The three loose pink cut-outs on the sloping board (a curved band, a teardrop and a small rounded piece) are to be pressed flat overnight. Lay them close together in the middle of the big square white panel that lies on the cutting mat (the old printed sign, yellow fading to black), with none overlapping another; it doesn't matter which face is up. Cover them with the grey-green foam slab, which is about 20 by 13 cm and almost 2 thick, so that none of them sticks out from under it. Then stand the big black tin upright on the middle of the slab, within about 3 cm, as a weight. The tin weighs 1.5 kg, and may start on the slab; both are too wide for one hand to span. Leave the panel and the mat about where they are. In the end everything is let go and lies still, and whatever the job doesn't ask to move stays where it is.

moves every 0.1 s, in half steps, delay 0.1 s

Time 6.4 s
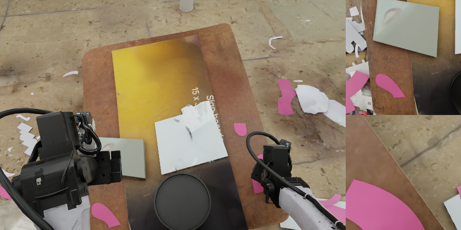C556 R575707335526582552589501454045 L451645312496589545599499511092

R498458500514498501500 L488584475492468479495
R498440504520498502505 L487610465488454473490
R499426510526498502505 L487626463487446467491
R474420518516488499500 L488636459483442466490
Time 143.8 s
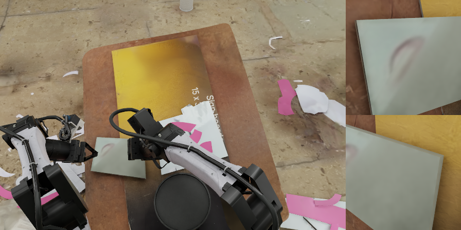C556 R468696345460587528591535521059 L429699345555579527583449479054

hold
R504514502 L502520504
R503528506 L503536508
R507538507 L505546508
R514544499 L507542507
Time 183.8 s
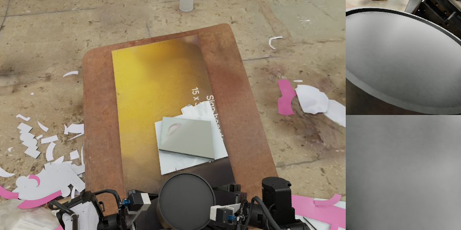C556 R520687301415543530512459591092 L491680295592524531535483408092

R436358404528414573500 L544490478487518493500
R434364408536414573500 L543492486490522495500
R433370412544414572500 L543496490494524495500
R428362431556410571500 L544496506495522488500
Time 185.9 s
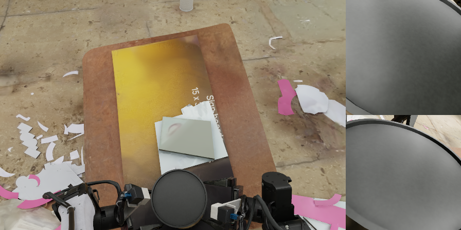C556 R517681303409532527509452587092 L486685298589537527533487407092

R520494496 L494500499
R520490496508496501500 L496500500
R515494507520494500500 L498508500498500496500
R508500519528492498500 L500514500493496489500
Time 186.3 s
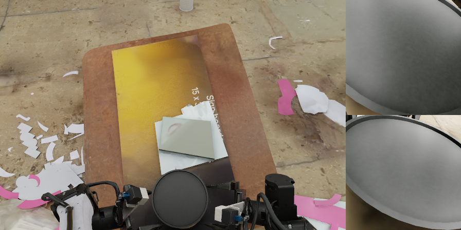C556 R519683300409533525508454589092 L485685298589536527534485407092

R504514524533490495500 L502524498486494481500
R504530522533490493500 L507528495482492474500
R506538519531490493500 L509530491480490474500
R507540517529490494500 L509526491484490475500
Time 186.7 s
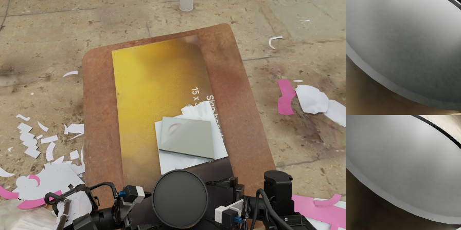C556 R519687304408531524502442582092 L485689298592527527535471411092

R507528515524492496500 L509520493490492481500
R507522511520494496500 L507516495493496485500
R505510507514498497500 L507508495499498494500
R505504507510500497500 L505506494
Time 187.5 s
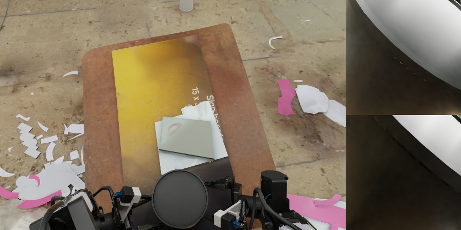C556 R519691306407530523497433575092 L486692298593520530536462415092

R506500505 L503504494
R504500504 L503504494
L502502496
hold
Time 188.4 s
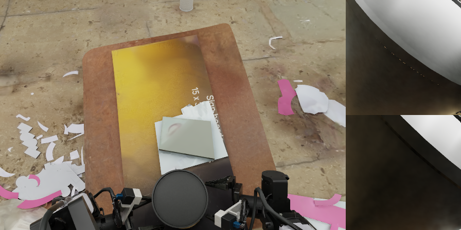C556 R520691307408530524497433574092 L487693297593521530535464414092

R490508497494502499500 L518490500
R483500486496494504500 L516488499494500495500
R478496476497488506500 L518488496490502495500
R473486467499482510500 L525486494491502493500
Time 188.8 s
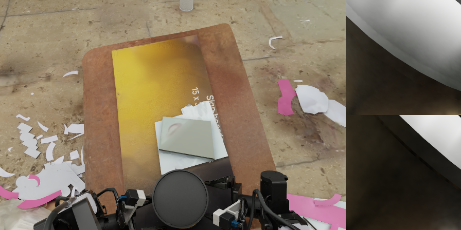C556 R519692307408531525498433575092 L488693297594521529534466412092

R467476461503474514500 L529484491491504491500
R469478463503476514500 L529484489489506491500
R469478463503476514500 L527484488491506491500
R469478463501476514500 L527486488491506493500
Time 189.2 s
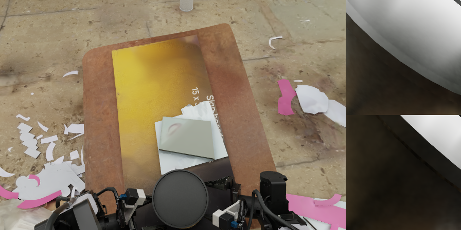C556 R519692306408531525498434575092 L488693298593520530535466413092

R469478463501476514500 L527486488491506493500
R469478463501476514500 L527486486491506493500
R469478463501476514500 L527486486491506493500
R469478463501476514500 L527486486491506493500
R469478463501476514500 L527486486491506493500
R462474449502468518500 L536486479487510491500
R455470436502460522500 L545486472483514490500
R450458427506454527500 L549480472485512487500
R447448419507446533500 L550474474485512485500
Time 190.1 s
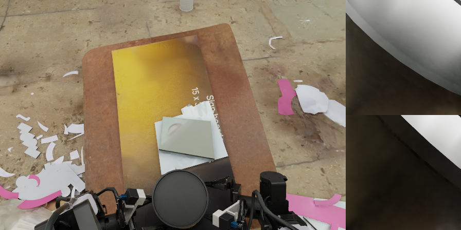C556 R519692306408531525498433575092 L489693298593521530535466413092

R445438413509442535500 L550468480487510483500
R442430409511438539500 L550464484490508481500
R442422407512436541500 L549458488492508481500
R442416405514434541500 L549452492495508484500
R442406405516434542500 L547440494499510486500
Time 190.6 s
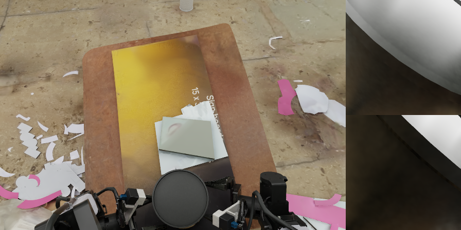C556 R519692306408530525498433574092 L489692298593521530535466413092

R440396406520434542500 L547428494503510488500
R440392406522434542500 L547422494505510488500
R440392406525434540500 L547422494505510488500
R440400404523432538500 L549430490503510486500
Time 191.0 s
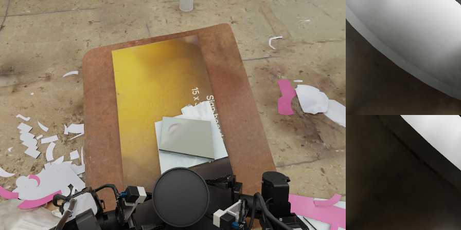C556 R519688307408527527500429571092 L488688299593523529535471411092

R440408402523432536500 L549438488499510486500
R441416400519432534500 L549448486497510484500
R443420399517430534500 L551452486493510483500
R443424399517430532500 L552456484494510481500
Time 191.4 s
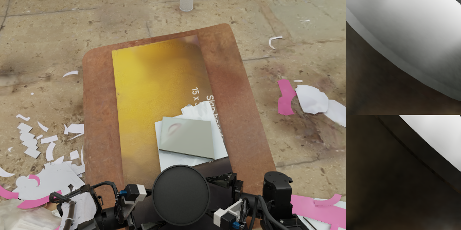C556 R519685308408525529502427568092 L488685299592524530536475410092

R443424399517430532500 L552458484494510481500
R443424399517430532500 L552456484494510481500
R442422401517430532500 L552456484494510479500
R442422401519430532500 L551456486496510480500
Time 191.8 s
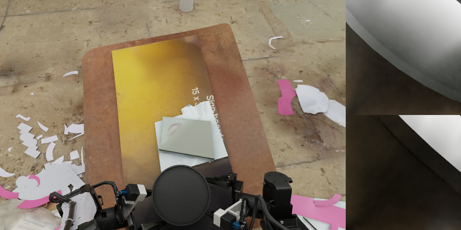C556 R519685307408525529502428569092 L488685299592525529535474410092

R442422403519430534500 L551456486496510480500
R442422403519430534500 L551456486498508480500
R442422401519430532500 L551456486496508480500
R442424401517430532500 L551456486496508480500
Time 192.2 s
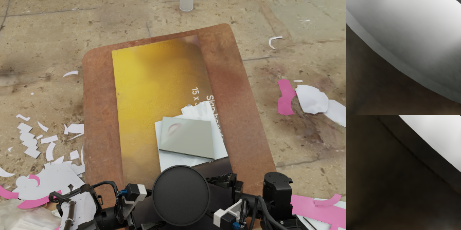C556 R519685307408525529502427569092 L488685299592525529535475410092

R442422401517430532500 L551456486496508480500
R442422403519430532500 L551456486496508480500
R442422403519430532500 L551456486496508480500
R442420403519430532500 L551456488498508480500
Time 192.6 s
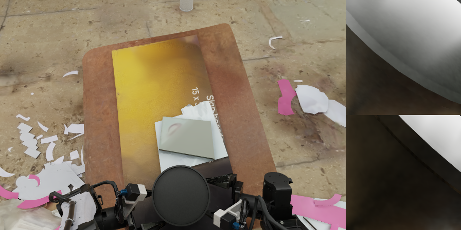C556 R519685307408525529502428569092 L488685299592526529535474410092

R442420403519430532500 L551456486498508480500
R442412403523430534500 L549452488494508479500
R440404404525430534500 L549450490494506479500
R440394410527430535500 L551436496494506479500
R439386416527432533500 L554426501492506479500
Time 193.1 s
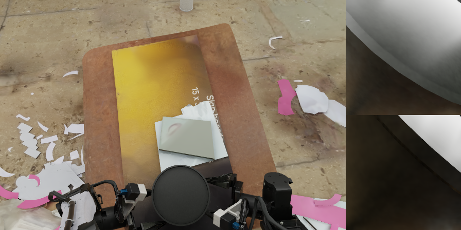C556 R518684308408525530503427568092 L488684299592527529535475410092

R436382426527432533500 L557410509494506477500
R434378434529432533500 L561396515496506476500
R431372440531428531500 L565384520499504470500
R429372438532426529500 L571380516497504464500
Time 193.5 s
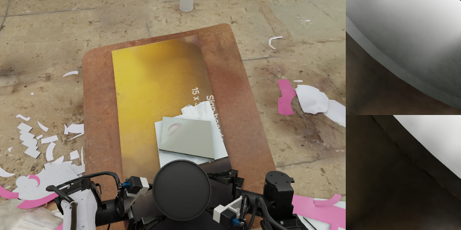C556 R518681311408522533506426567092 L488680303590532528536478409092

R430376434534422529500 L576378509498506458500
R428376429536420529500 L580374503500510452500
R428378423536418529500 L585374497503512448500
R429376419536416529500 L587370494509516445500
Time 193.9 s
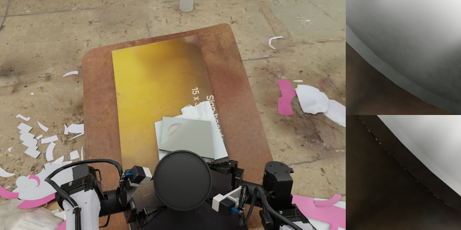C556 R518679316409522534507426567092 L488676307587538531540481410092

R427378411535416531500 L588372486509518443500
R428380407535416533500 L588372482515520441500
R428382401533416533500 L588374478515522439500
R427384395531414533500 L587378472512522437500
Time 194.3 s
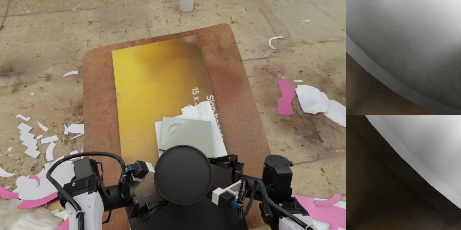C556 R519677320409523534506425566092 L488674310585541533543484411092

R427388391531414533500 L585382469510524435500
R427386391533414533500 L585380469512524435500
R427386391533414533500 L585380469512524435500
R427384391533416533500 L585378471514524435500
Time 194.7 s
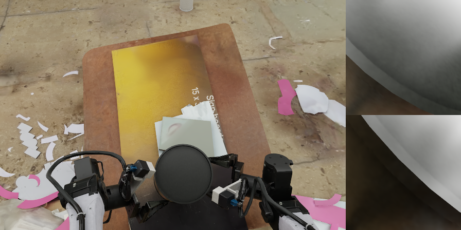C556 R519678320409524534506426567092 L488675310585542533543483411092

R427384391533416533500 L585378471514524435500
R427386391533416533500 L585378471514524435500
R425378395535416533500 L589380468510526435500
R423372399539416534500 L596380464506528434500
R422366405541414534500 L597372468506528434500
R422362411541412534500 L601364473504528432500
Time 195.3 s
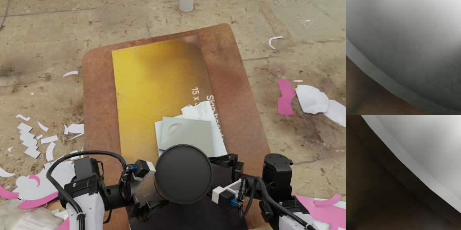C556 R518678320409524534506426567092 L488675310584542533543482412092

R421354419543410534500 L607358475504530428500
R418348423545408536500 L611350474504532426500
R417346420545406536500 L613352466503534424500
R415346418545404538500 L616358458501538422500
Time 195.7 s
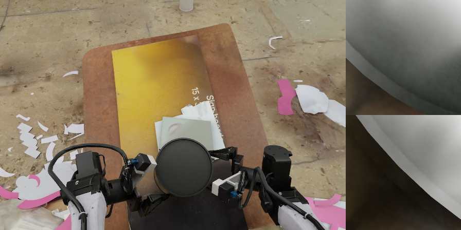C556 R519675326409525533504426567092 L489673315583543536547483413092

R413348412545402540500 L617360448501542420500
R410356404540400542500 L618364436501548418500
R409358398538400544500 L617366428501552418500
R407356397538402546500 L617362424505554418500
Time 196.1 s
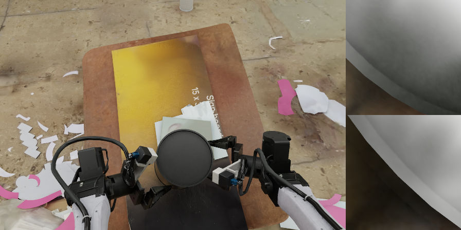C556 R519674331409529529498426567092 L490672318582541540551481416092

R404354401538406548500 L617360424511556421500
R402354401538408551500 L617356422513558423500
R398360401530410551500 L613358420512562427500
R396366399525414552500 L614362418510564431500
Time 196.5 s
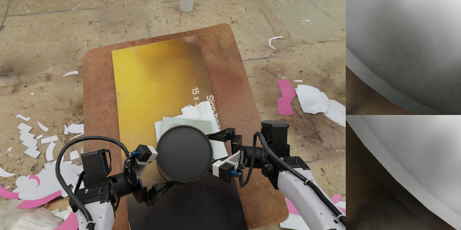C556 R520672335409534526490425565092 L491672321581537545554480418092

R392370404525418554500 L609366425514566433500
R388370406521420554500 L609368429514566437500
R384372403513420555500 L609370427509570439500
R380376403511420557500 L607376429509572443500
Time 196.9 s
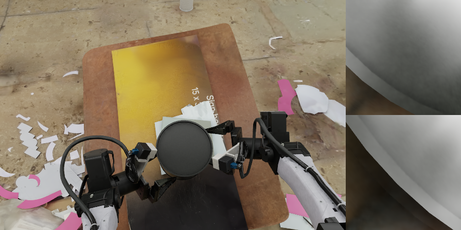C556 R520670339411538524484424563092 L492672324582530549556478420092

R378378403509422557500 L607382429509574445500
R376378405509422557500 L609386429509574447500
R372378402507424559500 L609388427508576451500
R368378402505424561500 L609392425506576454500
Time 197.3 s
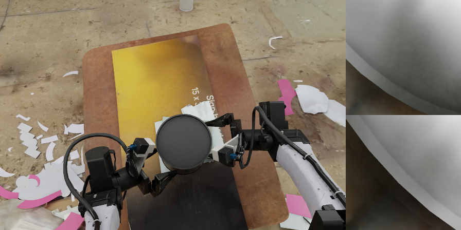C556 R520668343411541522482425564092 L492671328582525551556476421092

R366380402503424560500 L609394427508576457500
R364378404503426560500 L611396427510578459500
R362380406503426562500 L613400428507578462500
R360384405501428562500 L615404426507578466500
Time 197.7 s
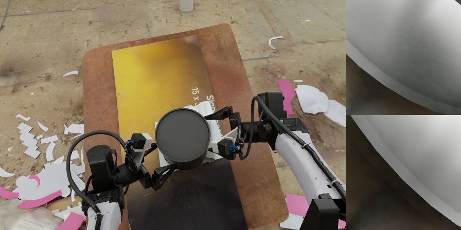C556 R520667348412543520479427565092 L493671333583517553555471422092

R356386407501428562500 L617402430509578471500
R353386409498430564500 L620402434510578475500
R353386413498430564500 L624400439512580477500
R349386414496430564500 L627396443516580477500
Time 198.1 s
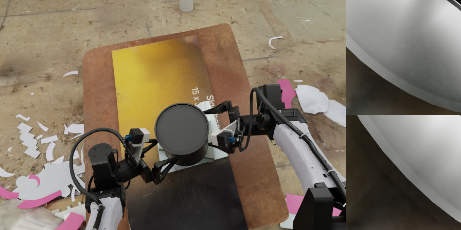C556 R520667352412544518478429567092 L493671337583514554555466424092

R347382418496432566500 L631390445520582480500
R345380418496434568500 L635388446522584482500
R345384414492434568500 L638388442523586486500
R500500500500500500500 L500500500500500500500
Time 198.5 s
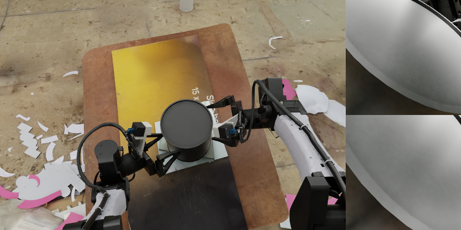C556 R527669358416550522478433571092 L498668342587506549547464419092

R500500500500500500500 L500500500500500500500
R503498490 L520492482502508500500
R499494492 L517478489502508498500
R495492493 L517478489502508496500
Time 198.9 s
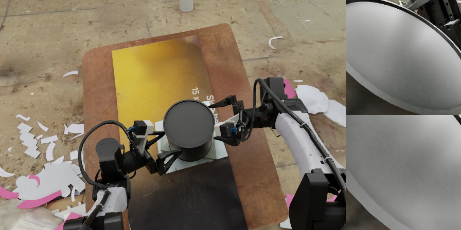C556 R525669358416549521478432570092 L496670342586507550549465420092

R493492493 L519478490500508496500
R493492493 L519480488500508496500
R493492493 L517480487498508496500
R495492493 L517482487498508496500
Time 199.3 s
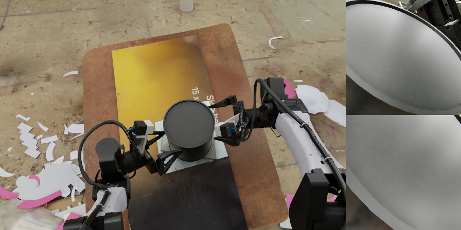C556 R525669358416549521478433570092 L496670342586507550549466420092

R506492499502500502500 L509482491498504496500
R516492503502504502500 L498482496500502496500
R539484509504510502500 L470478501504494498500
R561478515506516501500 L443472507506486501500
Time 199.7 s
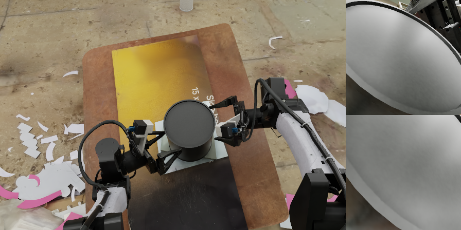C556 R526669358415549521478433571092 L496669342586506550549464421092

R579468515508522501500 L423462507510480501500
R581458513512522499500 L406458514512472503500
R566460508510518499500 L417464513510472503500
R550468504508514499500 L429468512510476503500
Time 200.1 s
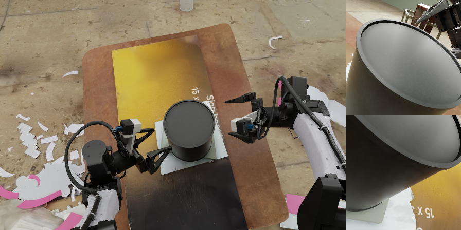C556 R540664361419548534487429570092 L486663342582504557555469423092

R528480504506508501500 L451478510506482501500
R514486503 L465488511502486500500
R506490503 L475492510500490500500
R504492502 L475494510500490500500
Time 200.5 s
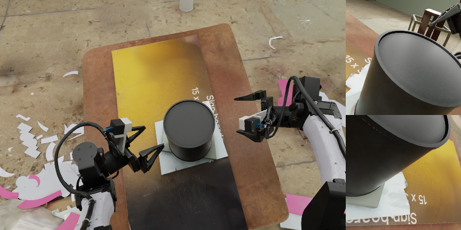C556 R543662361420548537489429569092 L483662342580503560558471424092

R504492502 L475492510500490500500
R504492502 L475492510500488500500
R504494502 L479492510502490500500
R504496502 L487492509502492500500
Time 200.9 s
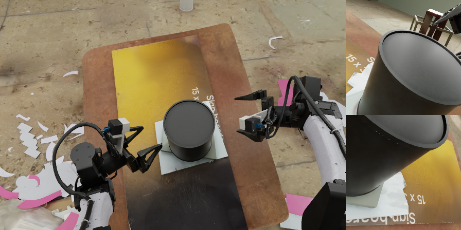C556 R543662361420547537489428568092 L481661342579503561559471425092

L491496507
L493496507
L493496505
L495496506
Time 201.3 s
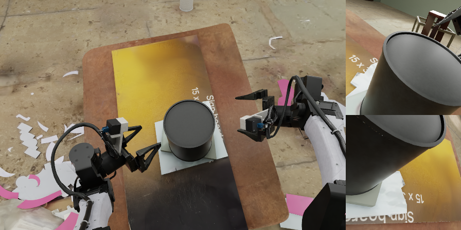C556 R544661361420547538490427568092 L480661343578503563561470426092

L498496504
hold
hold
hold
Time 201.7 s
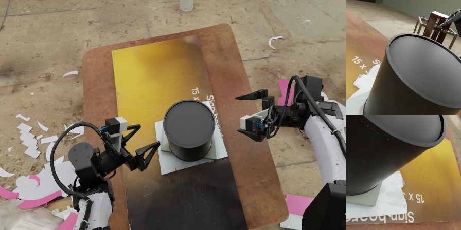C556 R544661361420547538490428568092 L480661343577502563561471426092

hold
hold
hold
hold
